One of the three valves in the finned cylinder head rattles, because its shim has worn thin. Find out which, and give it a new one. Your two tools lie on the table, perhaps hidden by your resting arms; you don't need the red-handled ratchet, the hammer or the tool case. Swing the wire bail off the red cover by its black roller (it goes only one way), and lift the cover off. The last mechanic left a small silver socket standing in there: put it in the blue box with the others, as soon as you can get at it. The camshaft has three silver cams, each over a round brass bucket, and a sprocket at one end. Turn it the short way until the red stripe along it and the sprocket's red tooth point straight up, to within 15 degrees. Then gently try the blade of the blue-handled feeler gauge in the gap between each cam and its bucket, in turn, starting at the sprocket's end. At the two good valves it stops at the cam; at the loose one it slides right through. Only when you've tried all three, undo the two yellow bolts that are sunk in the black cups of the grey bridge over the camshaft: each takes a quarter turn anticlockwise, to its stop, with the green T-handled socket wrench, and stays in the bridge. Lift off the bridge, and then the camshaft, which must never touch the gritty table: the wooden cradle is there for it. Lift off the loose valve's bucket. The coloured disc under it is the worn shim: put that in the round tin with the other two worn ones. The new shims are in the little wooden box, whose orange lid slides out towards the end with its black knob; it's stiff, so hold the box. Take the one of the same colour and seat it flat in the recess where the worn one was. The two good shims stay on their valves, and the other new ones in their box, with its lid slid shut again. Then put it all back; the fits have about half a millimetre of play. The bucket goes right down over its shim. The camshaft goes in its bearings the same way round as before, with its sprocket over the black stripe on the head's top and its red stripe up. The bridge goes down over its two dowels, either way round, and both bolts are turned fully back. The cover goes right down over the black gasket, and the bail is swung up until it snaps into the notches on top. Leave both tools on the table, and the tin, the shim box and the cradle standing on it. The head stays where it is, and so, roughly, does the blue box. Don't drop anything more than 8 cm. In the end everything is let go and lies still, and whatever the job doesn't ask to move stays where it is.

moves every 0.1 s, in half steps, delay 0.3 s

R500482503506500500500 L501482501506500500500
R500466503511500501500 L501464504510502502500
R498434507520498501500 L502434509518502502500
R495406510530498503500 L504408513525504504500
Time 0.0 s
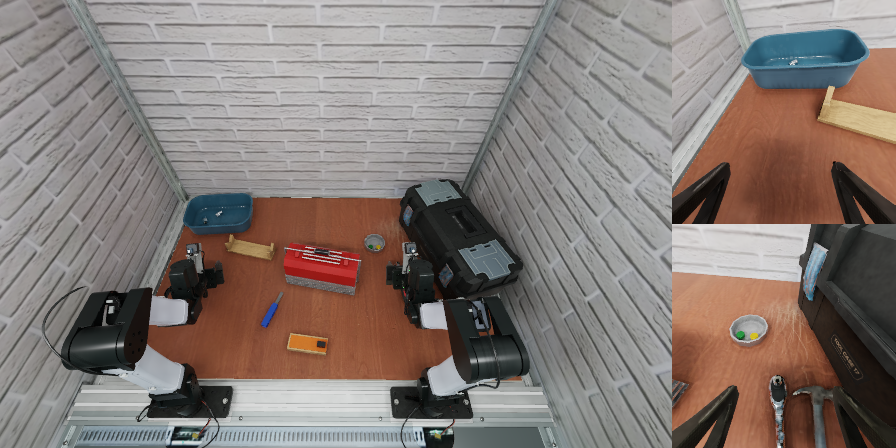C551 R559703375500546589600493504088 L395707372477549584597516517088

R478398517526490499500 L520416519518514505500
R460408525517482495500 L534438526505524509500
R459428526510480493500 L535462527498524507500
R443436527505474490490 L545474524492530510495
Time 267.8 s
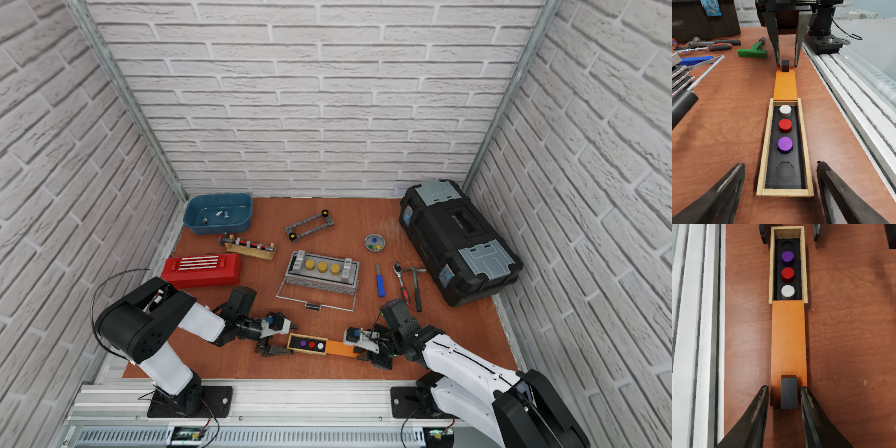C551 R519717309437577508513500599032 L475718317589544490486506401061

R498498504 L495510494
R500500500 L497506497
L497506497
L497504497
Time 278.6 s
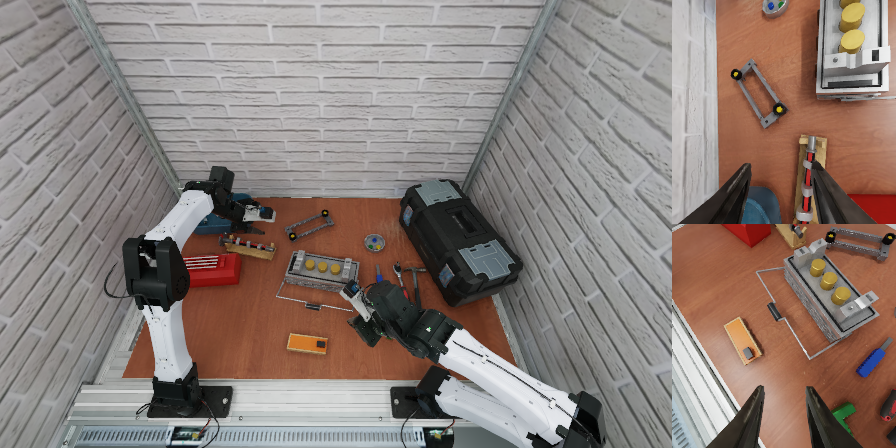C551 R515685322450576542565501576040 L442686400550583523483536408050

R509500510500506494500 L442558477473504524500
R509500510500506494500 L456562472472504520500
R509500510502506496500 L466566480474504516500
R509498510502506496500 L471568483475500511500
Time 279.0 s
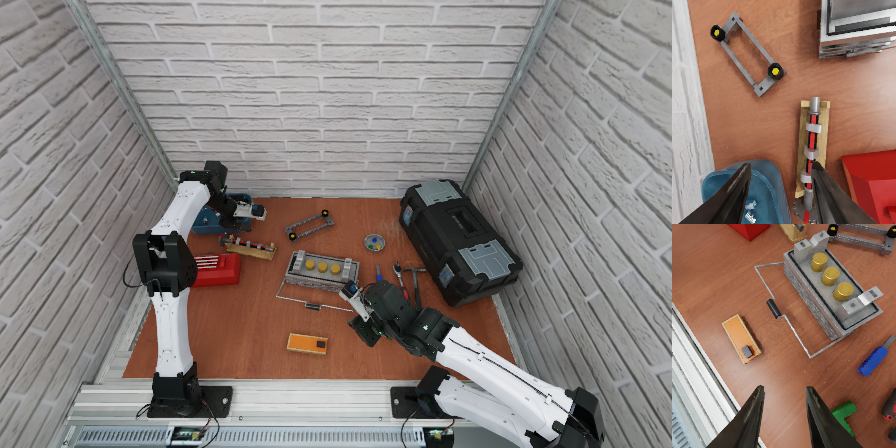C551 R515686322451577541565501576040 L432691402539591517477527407050

R509498510502506496500 L476564479478500509500
R509498510502506496500 L480554481480498507500
R509496510502506496500 L482544484484498506500
R509496510503506497500 L482548484483498508500
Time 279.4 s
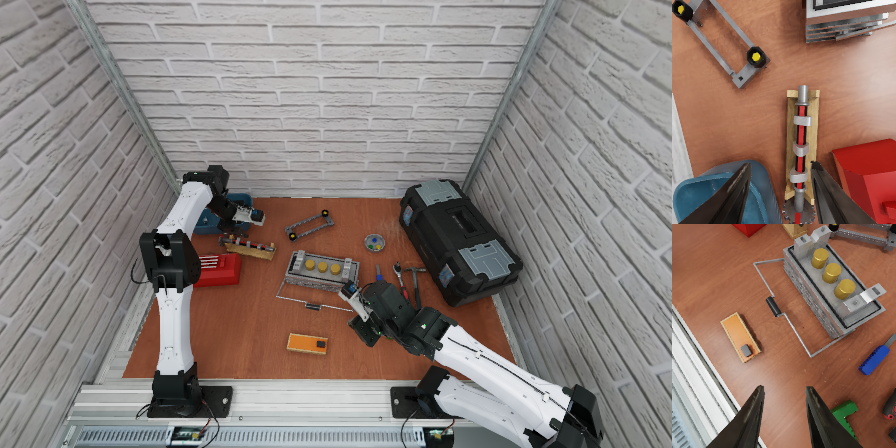C551 R515687322452578540565501576040 L430697402536593510474520405050

R509496510503506497500 L482548484483498508500
R508496509 L482550484483498508500
R505498506 L484548482483500505500
L485542484484500506500
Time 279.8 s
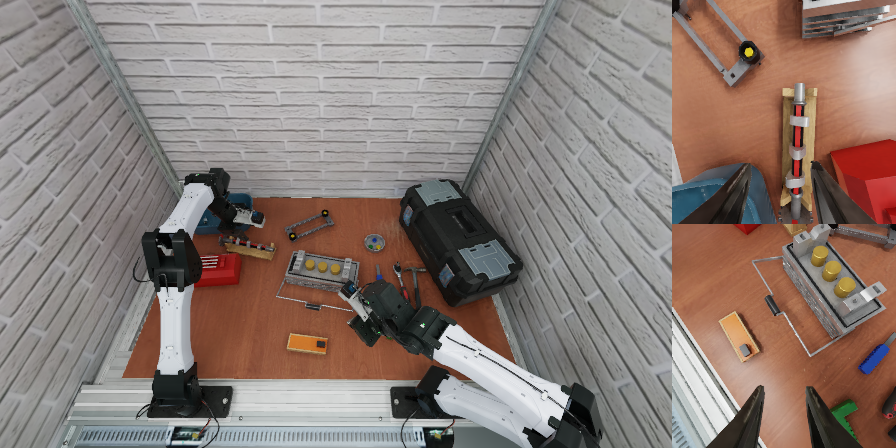C551 R515688323453579541566500575040 L429700401535593507474517405050

L484538485486498505500
L484532485487498506500
L485526486488498505500
L485526486488498505500
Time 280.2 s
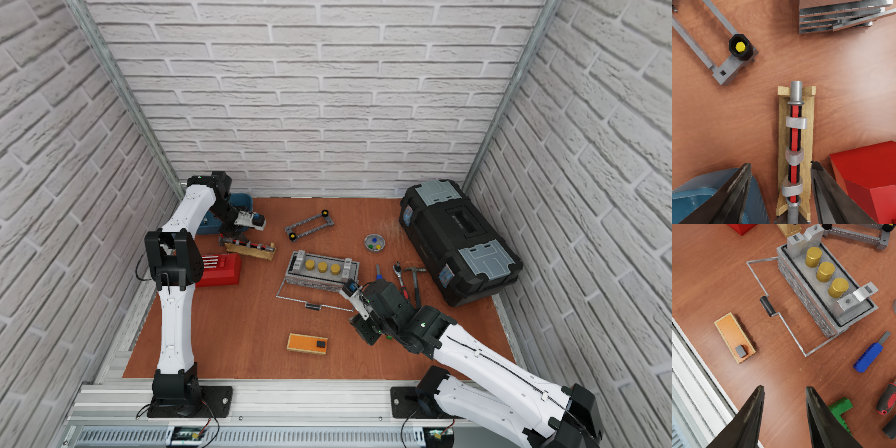C551 R516687323455578542567499574040 L429703400535593504474514405050

L485526486488498505500
L485526486488498505500
L486524488490498507500
L489516491493500504500
L494506497
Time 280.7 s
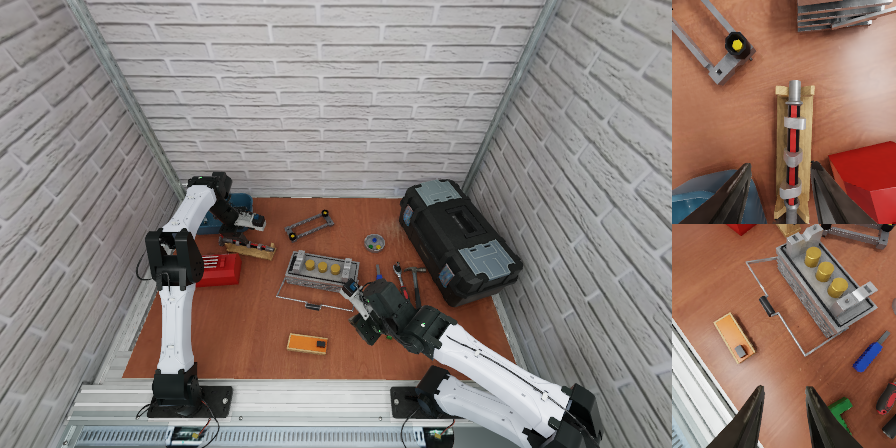C551 R516687323455578542567499574040 L429704400535594503474513404050

hold
hold
hold
hold
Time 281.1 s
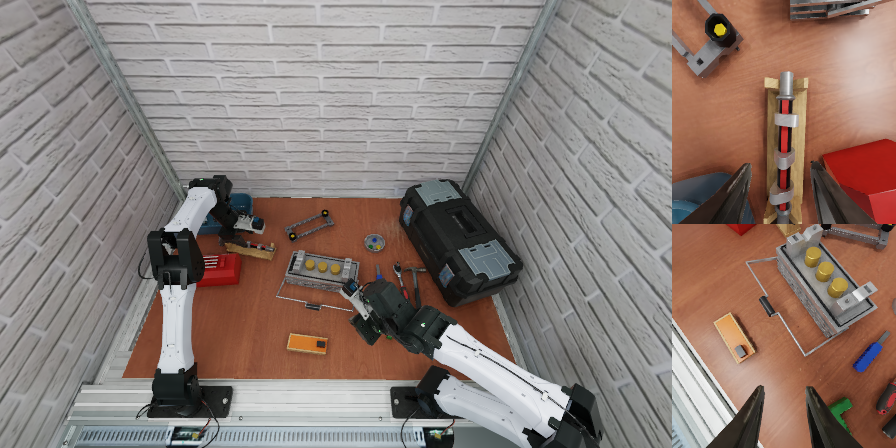C551 R516687323455579542567499574040 L427707399533594499474508404050

hold
L500510497497500500500
L500522494493498501500
L500520494494498500500
L500526494492498500500
L500522497493500501500
L500524497492500500500
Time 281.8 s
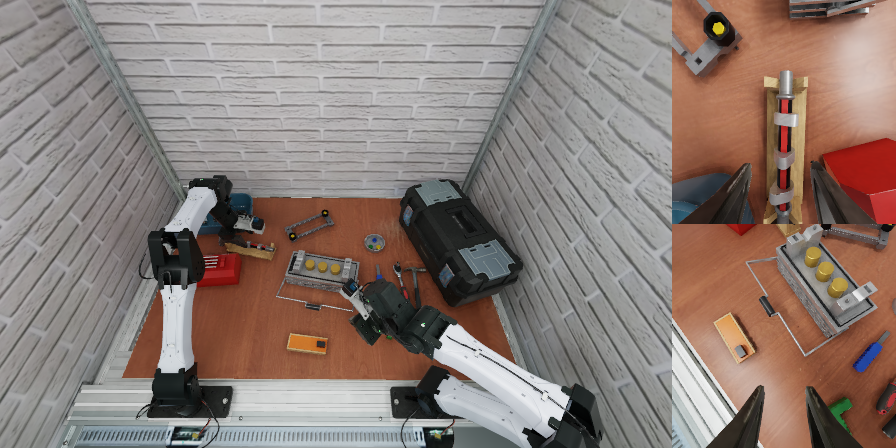C551 R516687323455578542567499574040 L427709398533594498474507404050

L499518496494498500500
L500514494
L500512494496498501500
L500516497
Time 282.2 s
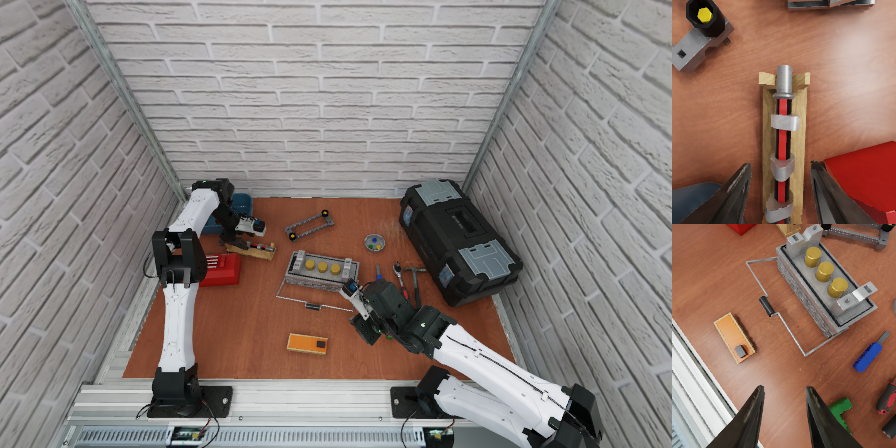C551 R516687323455578542567499574040 L427712398533594495474504404050

L500518500497498500500
L500516500
L501514501
L501508501
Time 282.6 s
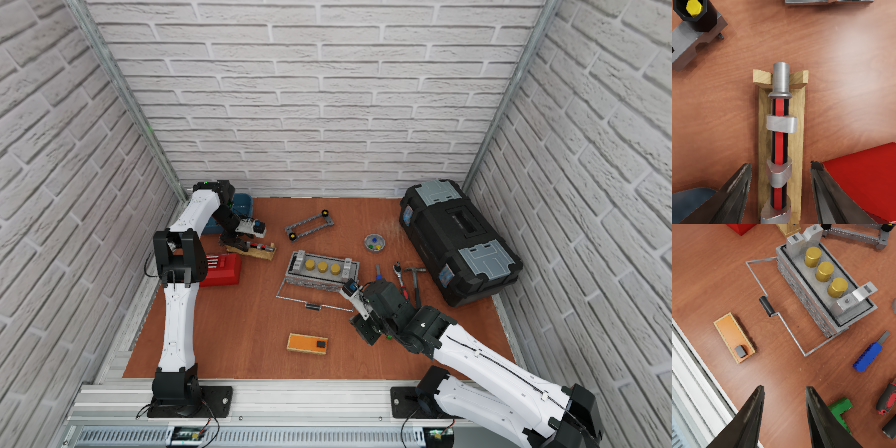C551 R516687323455578542567499574040 L427713398533594493474502404050

L500504503
L500504503
L500504503
L500504503
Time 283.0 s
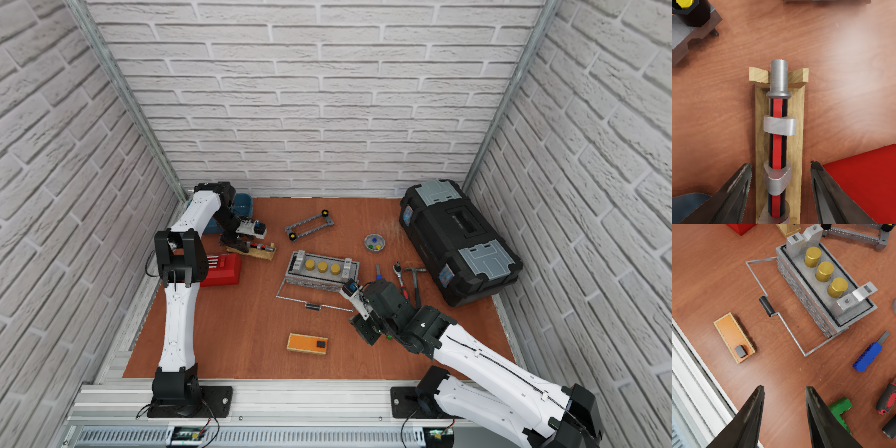C551 R516687323455578542567499574040 L427714398533594492474501403050

L500504503
L501504501
L501504501
hold
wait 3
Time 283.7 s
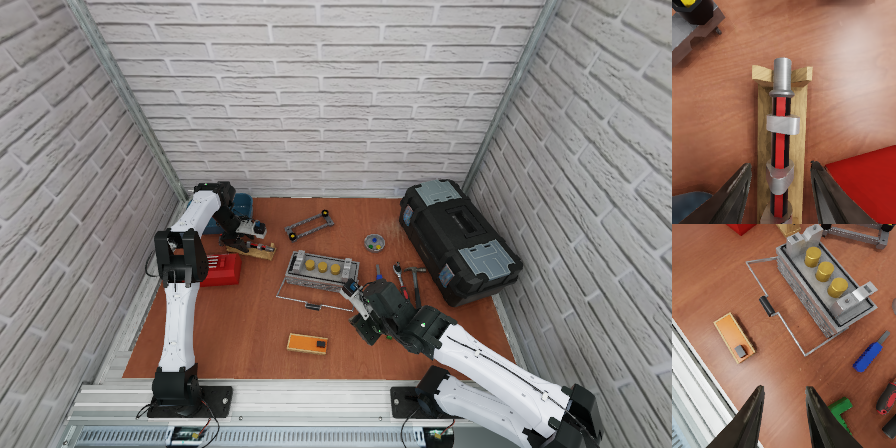C551 R516687323455579542567499574040 L427715398533594493474502403050

hold
L501500499497500500460
L501500499497500500460
L501498499499502499471
L501498499500502500477
L501498499500502500477
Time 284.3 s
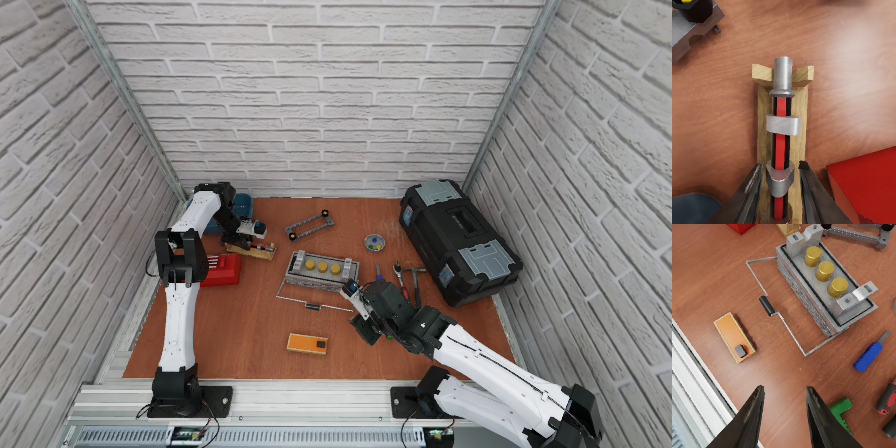C551 R516687323455579542567499574040 L427715398533594493475501403024

L501498499500502500477
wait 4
L501488499503498500490
L501478499504496499490
L501464499510490499490
L501448499513486499490
L501430504516484499490
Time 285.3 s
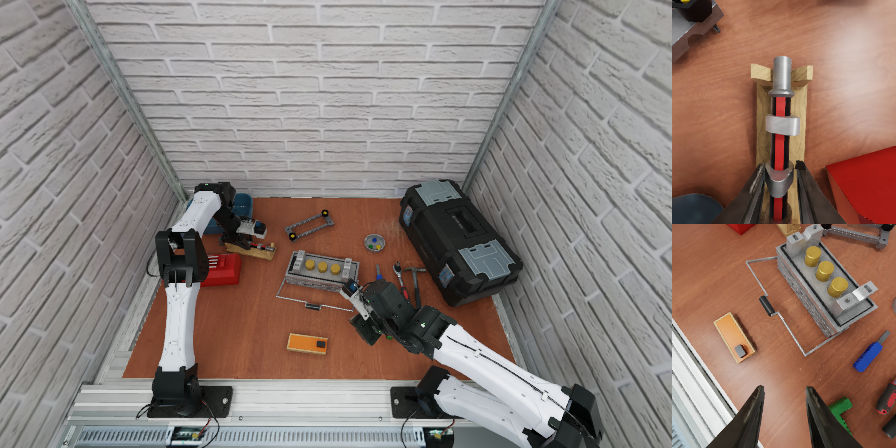C551 R516687323455579542567499574040 L427715398533594493475501403024

L501414513520488498490
L510384518528492499490
L519358518536496498490
L550352511538498498490
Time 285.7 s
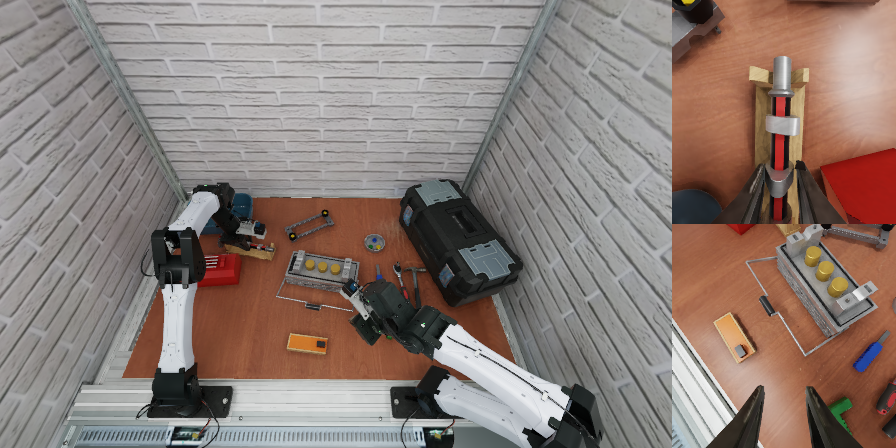C551 R516687323455579542567499574040 L427714397533594495479502402024

L578360505536498498490
L598388495529498496490
L602412494523498496490
L588426493520494495490
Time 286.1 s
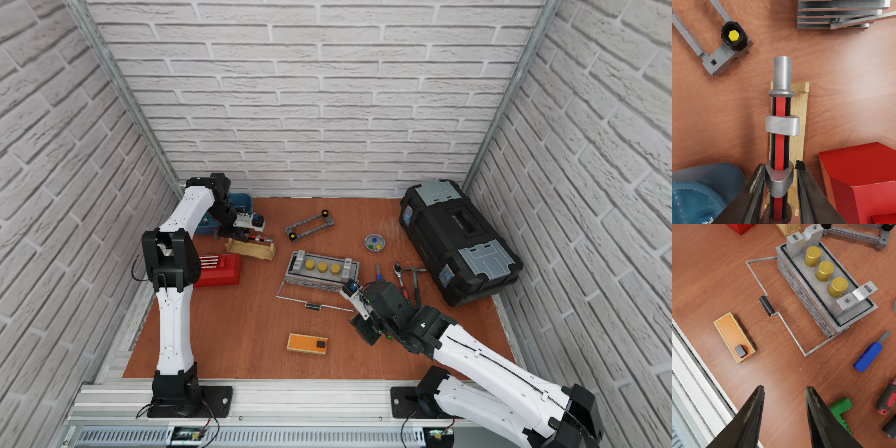C551 R516687323455579542567499574040 L429701398533594504480511403024

L554434503520492495490
L552430501522492494490
L560426497522492494490
L576422491523494493490
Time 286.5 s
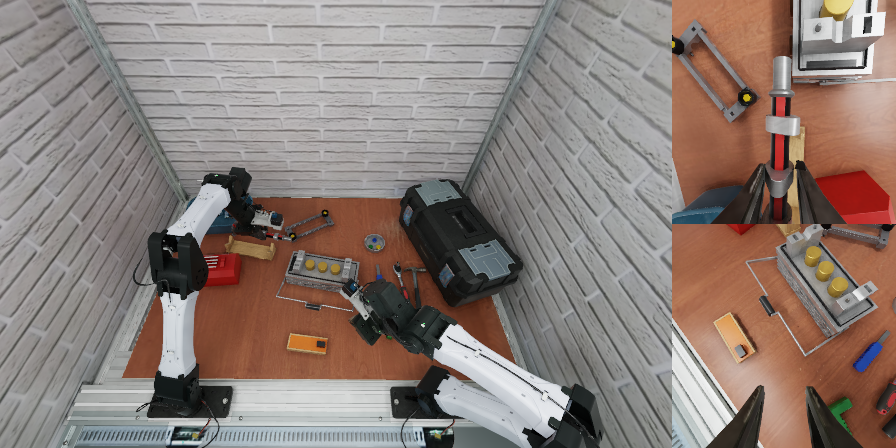C551 R516687323455579542567499574040 L446694394534594506476514404024

L565426495523496493490
L567428491522496491490
L566432489520492490490
L573432485518492490490
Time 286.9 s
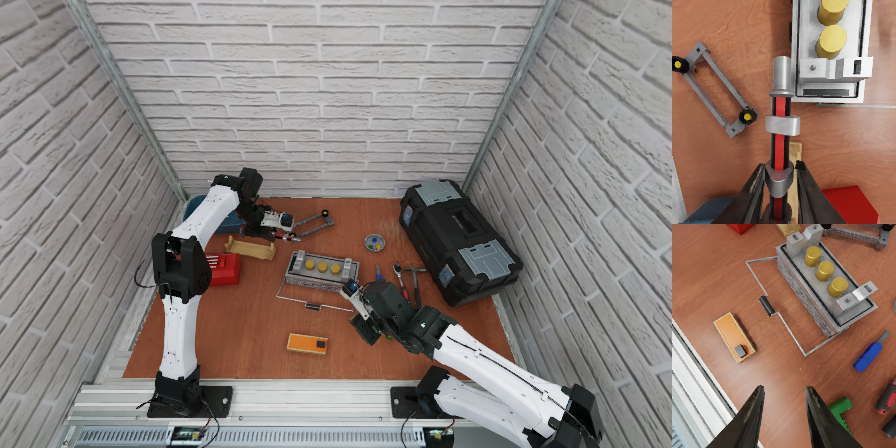C551 R516687323455579542567499574040 L457692390534594506476515404024

L557434494519492491490
L566434489520494490490
L567434485519494488490
L576432477519494488490
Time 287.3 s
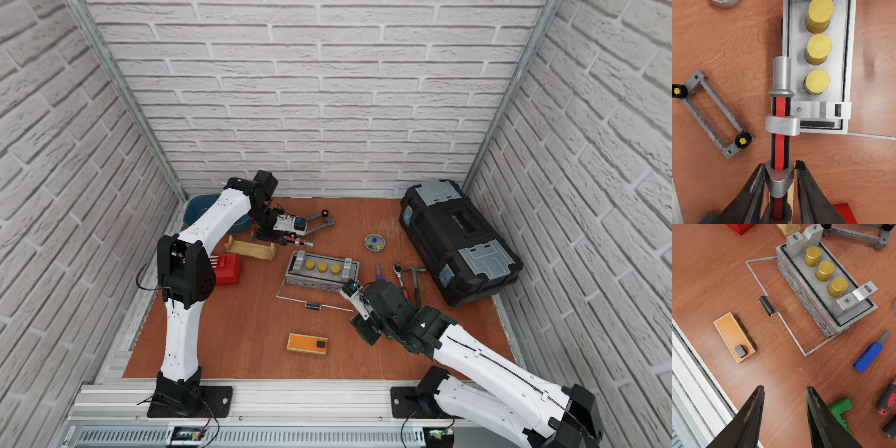C551 R516687323455579542567499574040 L467691385535594505477514404024

L559434487521494487490
L562440482519494488490
L562444479516492488490
L572446475515492487490
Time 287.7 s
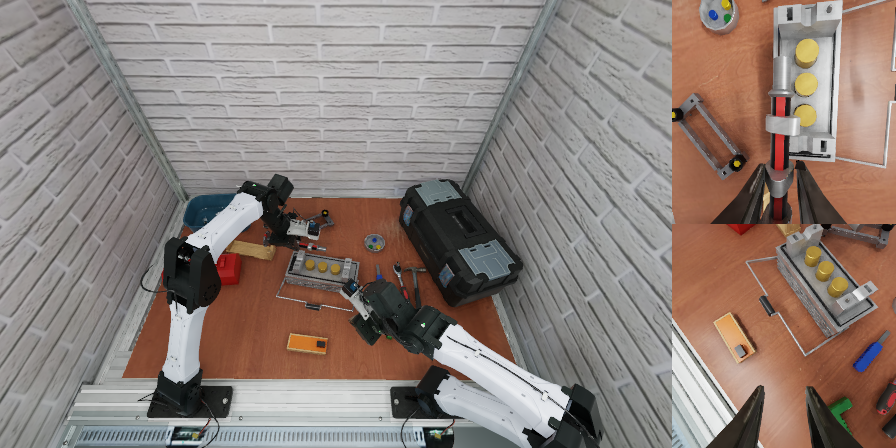C551 R516687323455579542567499574040 L477690379536593504476513404024

L572460473513494488490
L566470475512494489490
L549470488512492489490
L531474507513492491490
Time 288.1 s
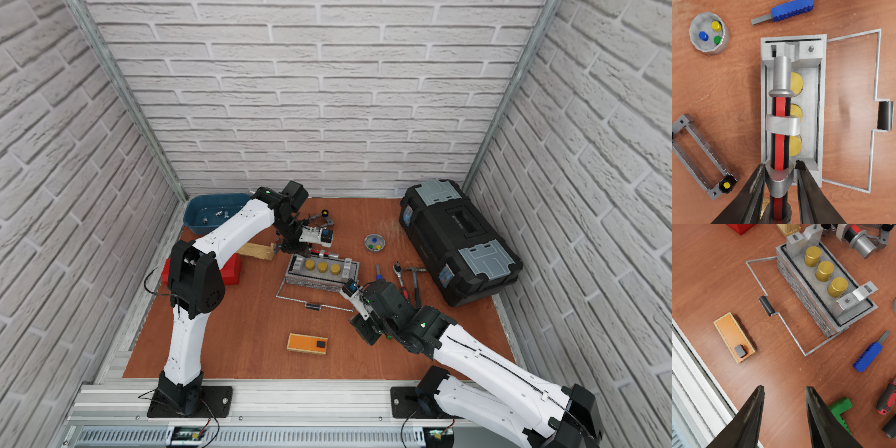C551 R516687323455579542567499574040 L486692373536593501476510403024

L520480517512492492490
L513488521510492493490
L512496519509494495490
L512500519509496495490
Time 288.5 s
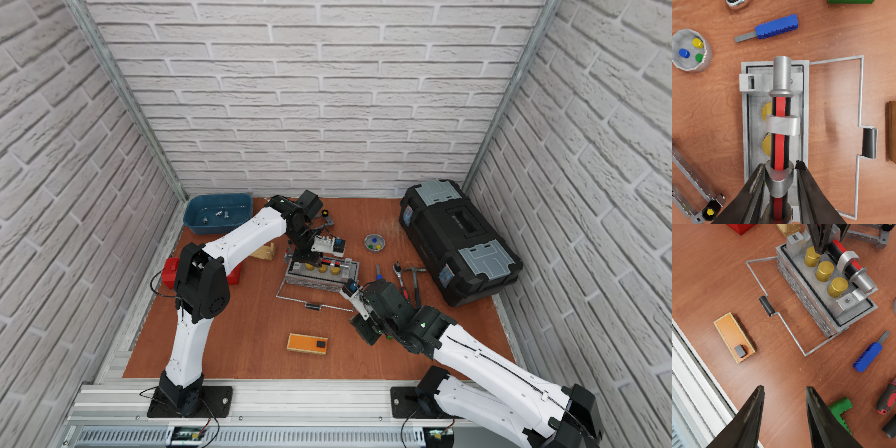C551 R516687323455579542567499574040 L491694368535594499476508403024

L512504519507496496490
L510504518507496496490
L510502518507496496490
L510500518507496496490
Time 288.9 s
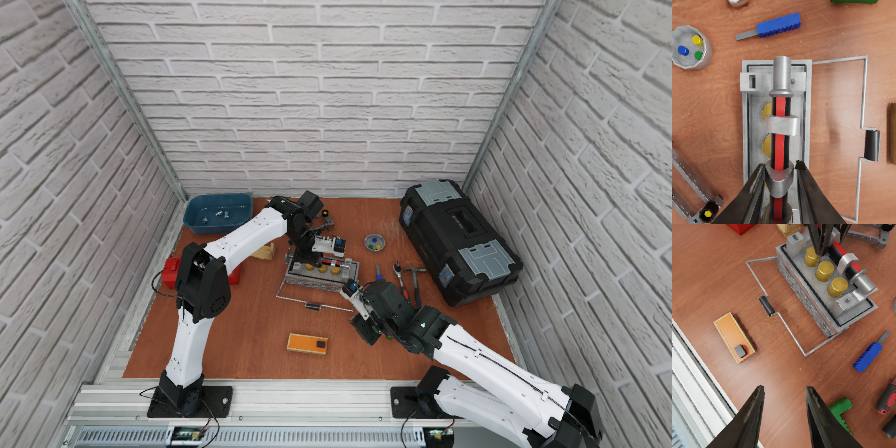C551 R516687323455579542567499574040 L492695368535594498477507403024

L510498518509496495490
L510494518509496495490
L510488518512496495490
L510486518512496495490
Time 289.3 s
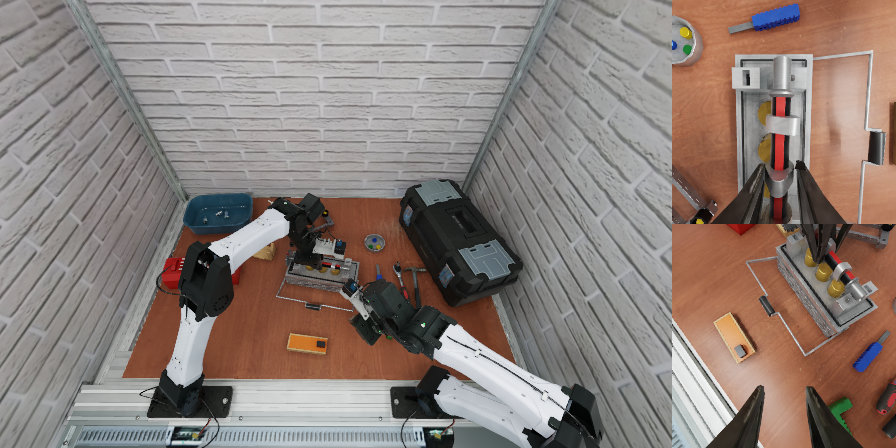C551 R516687323455579542567499574040 L491698368533594496477504403024

L510486518512496495490
L510486518510496493490
L510484518510496493490
L509484516509496495490
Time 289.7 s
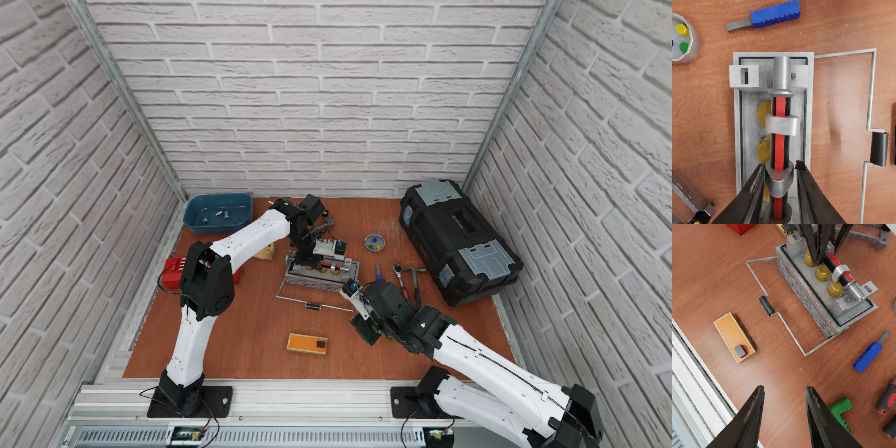C551 R516687323455579542567499574040 L491699368533594497477505403024

L508484512507498496490
L504484507506500497490
L501486504
L501486504
